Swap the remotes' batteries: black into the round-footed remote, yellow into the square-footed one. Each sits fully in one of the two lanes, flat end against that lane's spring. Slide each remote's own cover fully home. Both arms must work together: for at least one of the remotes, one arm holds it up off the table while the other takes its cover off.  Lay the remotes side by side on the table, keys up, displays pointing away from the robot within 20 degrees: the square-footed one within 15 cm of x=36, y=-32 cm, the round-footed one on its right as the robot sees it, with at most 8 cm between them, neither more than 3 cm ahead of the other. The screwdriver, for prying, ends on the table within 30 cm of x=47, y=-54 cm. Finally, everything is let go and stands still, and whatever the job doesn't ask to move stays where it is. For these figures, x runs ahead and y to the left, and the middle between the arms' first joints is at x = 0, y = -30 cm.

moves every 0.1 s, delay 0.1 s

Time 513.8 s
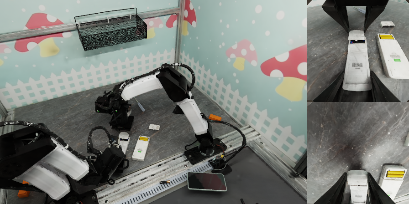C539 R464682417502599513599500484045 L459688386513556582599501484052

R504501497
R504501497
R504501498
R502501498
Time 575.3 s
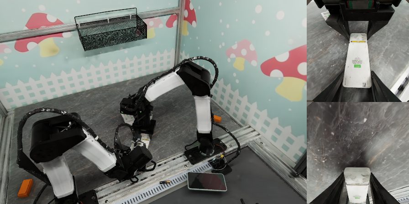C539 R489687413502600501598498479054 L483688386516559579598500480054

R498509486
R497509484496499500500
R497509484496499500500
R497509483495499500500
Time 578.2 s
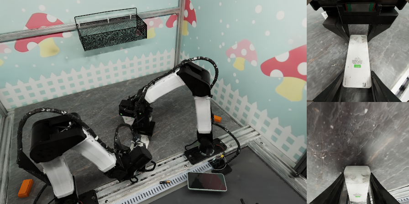C539 R488687410501600501598499478054 L483688386515559579598501480054

R499505488493499500500
R499505488493500500500
R499505488493500500500
R499505488493500500500
R499505489493500500500
R499505488493500500500
R499504488493500500500
R499504488493500500500
R499505488493500499500
R499505488493500499521
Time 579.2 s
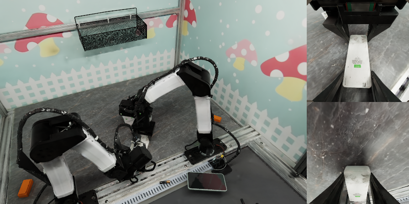C539 R488687410501600501598499479054 L483688386515559579598501480054

R499504489493500500521
R498502492495500500513 L502500500
R500500500500500500500 L504500498
L504500498
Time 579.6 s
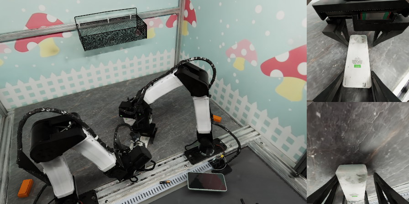C539 R489689407503600495598496479073 L482688387514559579598501481054

L504500498
L504500498
R500493503 L503500498
R499486505 L503500498
R498479506501500500508 L503500499
R496473509502500501508 L502500499
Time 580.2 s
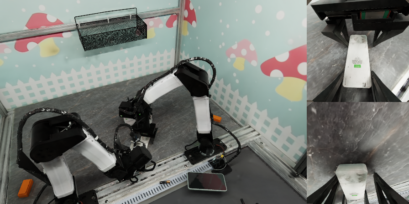C539 R489689407504600493598495479073 L482688387515559579598501481054

R493471511503500502507
R491472513504500504500
R490475514505500505500
R490478515506501505500
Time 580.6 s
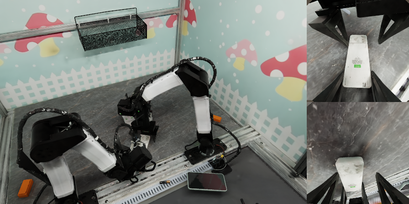C539 R490685405508599489598490481083 L483688387515559579598501481054

R496470522506501507500
R503461529507501508500
R508454534508500510506
R510450534509497511506
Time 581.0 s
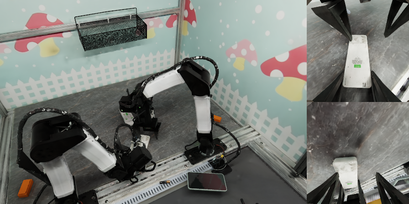C539 R494680408511599487597486480084 L482688386515559579598501481054

R507455531512490515500 L502496501
R505460530515483518500 L502491501
R500468528520474523500 L503484502
R496474528524467527500 L503476502
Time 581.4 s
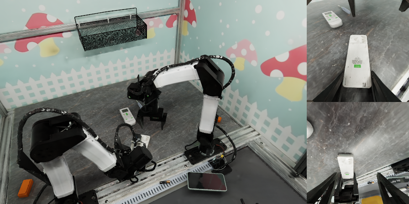C539 R499670412502600490599497489088 L482687387514559579598502481054

R489478529527463531500 L501472506497498492490
R482476531528461535500 L496474508493496486490
R477473533530460538500 L490478511488494477490
R473470531530459539500 L489481511484494471490
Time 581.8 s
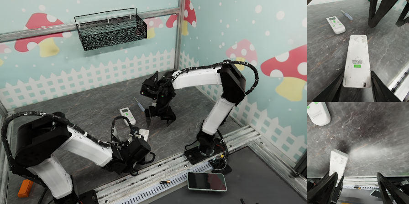C539 R504668414482598499596518524088 L481679390516560579599493486054

R470467529531459539500 L490482510481494467490
R467465528533459539500 L492485507480495465490
R466463526536460539500 L495486505479496464490
R466461525538461538500 L498485505479497462490
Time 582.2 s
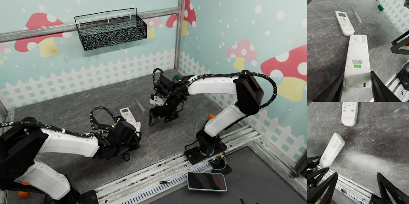C539 R504668417455589502572536560088 L474673396524565572593462503054

R465459524542463538500 L499481506480498461490
R464457525545464537500 L502475507482499459490
R463457524548466536500 L504468509484501457490
R463455524551468535500 L505463511486502456490
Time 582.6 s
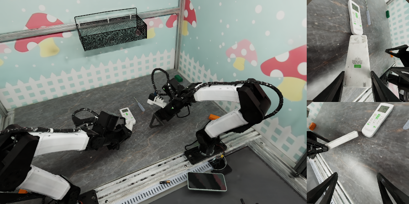C539 R500668418433574500536533587088 L467671401538568563573436524054

R462453524554471535500 L504459513488503455490
R463452524556473535500 L505457513490504455490
R462452524559477535500 L505455514492505454490
R461452525560479535500 L505453515494506454490
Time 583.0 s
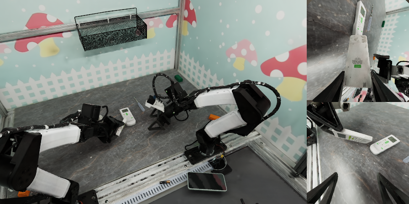C539 R493667419419558498502506600088 L461665406556559558541420543054

R461450524562481536500 L506452514497507459490
R460445524563482538500 L507452513500508463490
R461442521564483540500 L509456508503508472490
R462438519564483541500 L509461504505508478490
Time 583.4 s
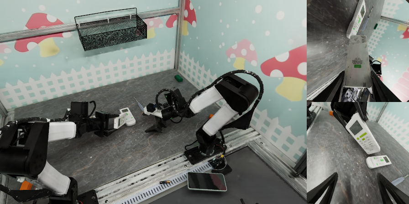C539 R487670421410543498483467593088 L458660412571543556508416554054

R466437517560485539500 L510467500507508485490
R469437515556486538500 L510473499507508490490
R476438513547490534500 L509479498507508494490
R481438512539494530500 L508482498507507495490
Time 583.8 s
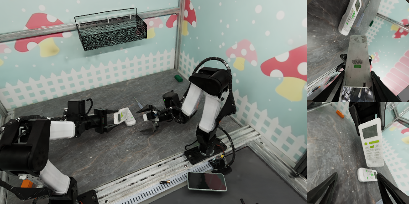C539 R480670422404526493477433571088 L459655413576534555498416555054

R485439513531498526500 L507483498507507496490
R488446513523500521500 L507483498507507496490
R490454513517502518500 L505485498507506497490
R491459513514503515500 L504488499505504498490
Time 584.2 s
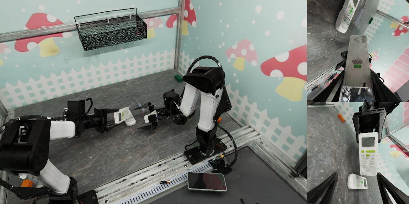C539 R478665422402516490482419556088 L460653413579531554497415553054

R492461514513503515500 L502493499503503499490
R492462514513503514500 L501496499
R493465512511503513500
R496473507509503510500
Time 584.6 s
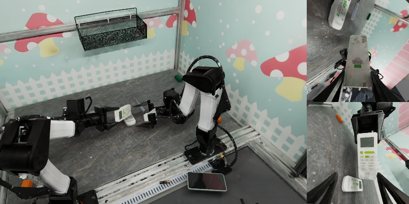C539 R476661423401511490486416552088 L461651413581527552497413550054

R499480505506503507500
R500486504504502505500
R500491503503502503500
R500497502
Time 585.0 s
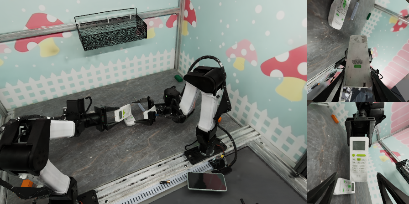C539 R476656424400505492492412547088 L461650413581527552498413550054

hold
hold
hold
hold
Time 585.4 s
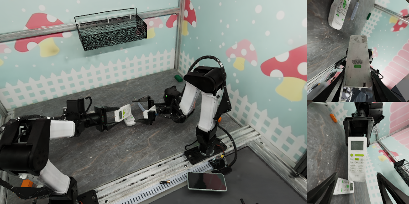C539 R476655424400504493493411546088 L461651413581527552498413550054

hold
hold
hold
R492501500499500500500
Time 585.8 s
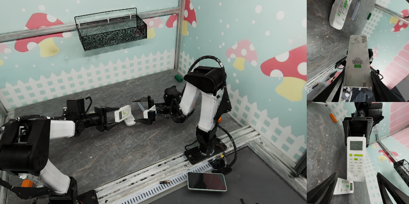C539 R476655425400504493494411546088 L461651413581528551498414550054

R484501501
R478501502499500501500
R476505501
R479507501
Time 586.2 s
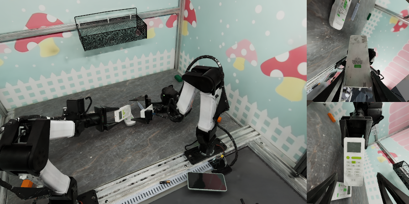C539 R471654425400502493495411545088 L461651413581528552498413550054

R481506501
R484505501
R486506501
R492505500
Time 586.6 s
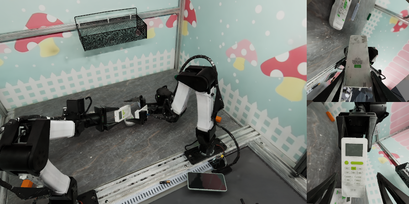C539 R466655425400502493495411545088 L460651413581528552498413550054

R495505500
R497504500497500500492
R498504500497500499492
R498504499498499499484
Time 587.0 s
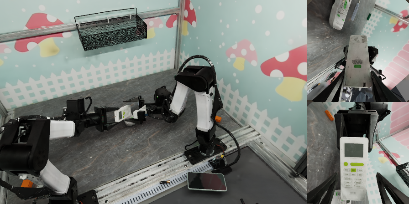C539 R465655425400502494495411545084 L460651413581528552498413550054

R498504499498499499484
R498504499498499499484
R498503499499500500484
R499501500499500500484
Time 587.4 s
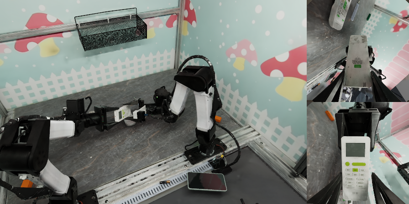C539 R464656425400503493494412547061 L460651413581528552498413550054

R500498500500500501484
R500497501501500501484
R500497501501500501492
R500497501501500501492
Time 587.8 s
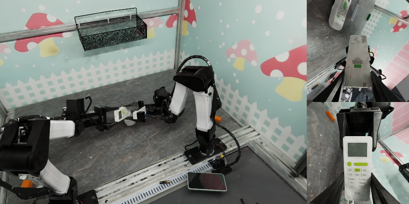C539 R464657425400504493493412547054 L460651413581528552498413550054

R500497501501500501492
R500497501
R500497501
R500497500
R500497500
R499497500
R499498500
R499498500
R500498500
R500498500
R500498500
R499498500
R499498500
R500498500 L501501500500500500530
L501501500500500500530
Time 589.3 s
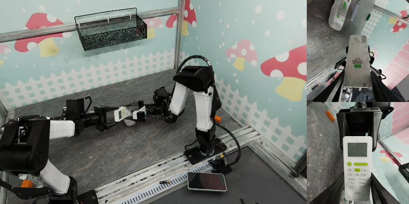C539 R464657425400504493494412547054 L460650413581528552498413549055

L500501500499500500526
R502504498 L499502500
R502506498498500498490 L499502500
R502506498498500498490 L500502500
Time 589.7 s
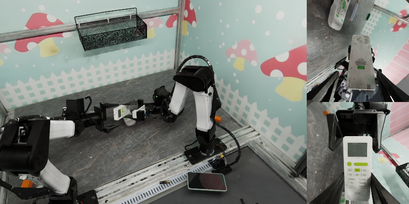C539 R463655425400501493496411545054 L460650413581527552498413549083

R502506499498500498490 L487498492
R502506498 L474494483
R502506499 L464489474
R502505499 L463488468
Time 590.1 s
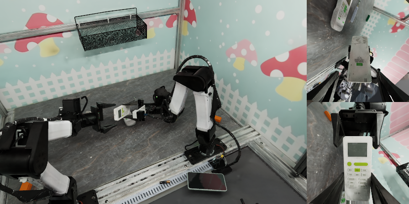C539 R464655425400502493495411545054 L455648412580527554497413549083

R498504502490505494490 L468492462498503500500
R494504504481511490490 L471494460497504499500
R492503507473516487490 L475493458497505499500
R491503510470519485490 L479492457497506499500
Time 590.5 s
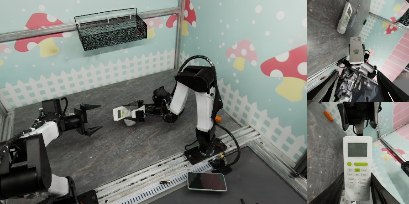C539 R463656425400505495493415552054 L443644405578527557496412547083

R490506515467521484490 L485493459497506498500
R490509518466523482490 L491496460496506496500
R491510516466523482490 L499499466496506495500
R492510515466523481490 L504498472496505495500
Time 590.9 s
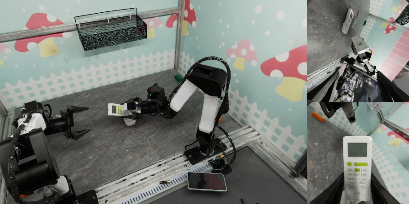C539 R460656427403521509494437578054 L432641396577529556499412547083

R494510514466523481490 L507496480498505495500
R495509512466523482490 L507495486498503495500
R496509510467523482490 L506496491498502495500
R497509509469523483490 L505495493498501495500
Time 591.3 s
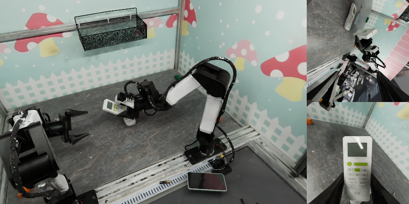C539 R456657430410539518502462592054 L433642391579530553501412548083

R497512508471524483490 L504495494498500495500
R497518508472525482490 L503495495498500495500
R499525506474526482490 L502496496498500495500
R500526506476526482490 L502497497498500497500
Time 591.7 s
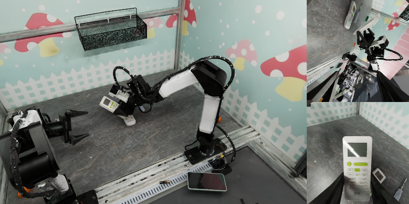C539 R453658433421556522519488597054 L433641390580529552500412548083

R500525507479527483490 L501498499
R498524508481528484490
R498524508484529484490
R500526507486530484490
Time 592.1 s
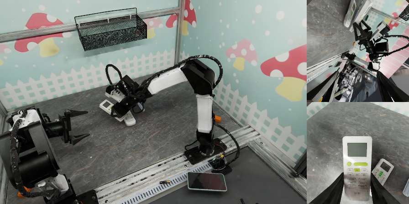C539 R450666436439575526546506589054 L434640390581527552498413549083

R501527507489531483490
R502528508490531483490
R503527508491531482490
R505526508491530482490
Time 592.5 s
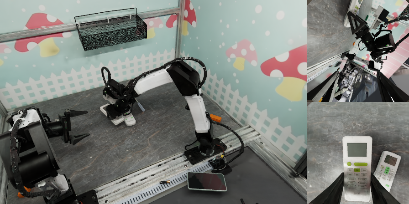C539 R446674438458585530569509571054 L434640390581527552498413549083

R508523507493527483490
R511521504494523484490
R514516502496517486490
R514511501497512488490
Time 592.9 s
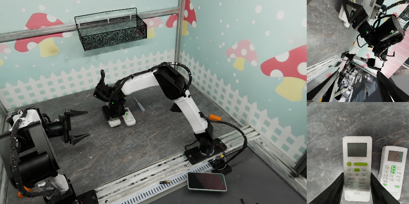C539 R444681440475592531586506551054 L434640390581527552498413549083

R514506500499507490490
R512503500500504492490
R511503500501502493490
R509502500502501493490
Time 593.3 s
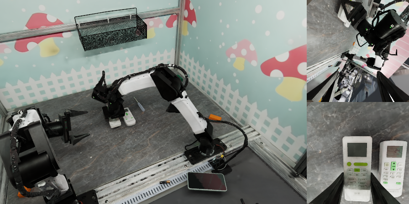C539 R445682440481594529590504544054 L434640390581527552498413549083

R508502501502500494490
R506502500502500495490
R505502500501499496490
R503501500
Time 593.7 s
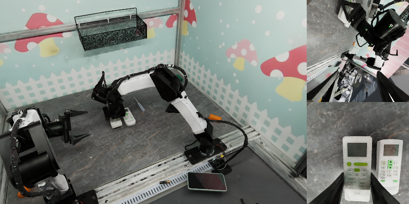C539 R447683440486594531590500543054 L434640390581527552498413549083

hold
hold
hold
hold
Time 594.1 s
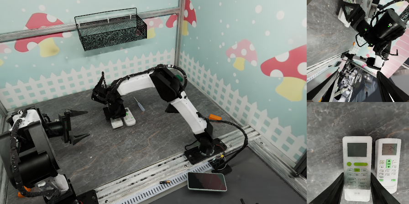C539 R448683440487594531590498543054 L434640390581527552498413549083

hold
R500506499499499502490
R500512499498499503490
R501516499498499503490
R501515498498500502490
R498510498498500503490
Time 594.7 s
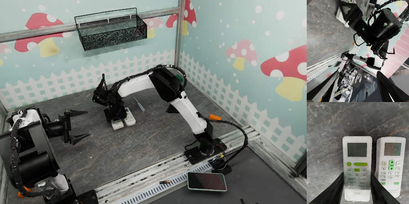C539 R448686440487594531590498543054 L434640390581527552498413549083

R497509499498500503490
R500509499498500502490
R502509498
R502508498497500501515
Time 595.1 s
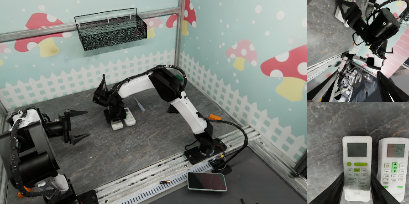C539 R447687441485594532590499544054 L434640390581527552498413549083

R502507498497500501515
R501506498497500501511
R502506497
R502506497
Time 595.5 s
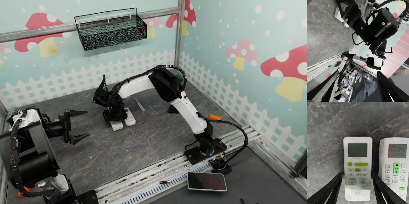C539 R447688440485594531590500544068 L434640390581527552498413549083

R502504497
R501501498
hold
hold
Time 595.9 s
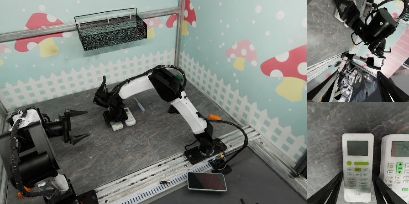C539 R447689440485594530590501544068 L434640390581527552498413549083

hold
R499492500
R497485500
R496477501
R495470502
R499463503
R505460502
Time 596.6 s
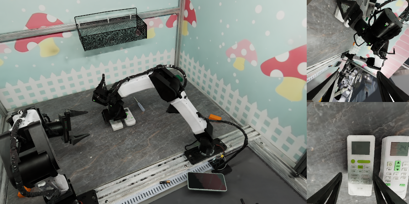C539 R446685439484595528590502544068 L434640390581528552498413550083

R514454499
R519444497
R519441497503500502500
R518444497503500502500
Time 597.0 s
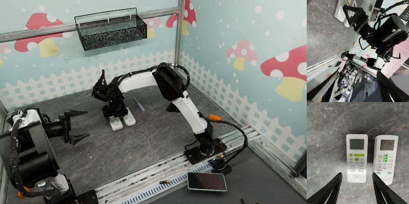C539 R449677438486595527590501544068 L434640390581528552498413550083

R515459498
R513471499
R508479501
R505480502
